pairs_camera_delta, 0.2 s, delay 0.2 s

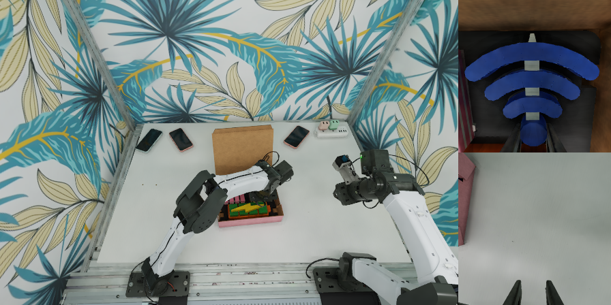R 373 138 762, -9 25 96, 96 -22 15, 22. L 124 179 912, -1 40 92, 100 -8 4, 23. Camera 859, -2 -62 -78

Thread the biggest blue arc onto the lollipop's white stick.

R: position x=+0 y=+0 z=+0 rotation rx=-0.1 ry=+0.1 rz=+0.1 grip=-1 | L: position x=+0 y=+0 z=+0 grip=+15
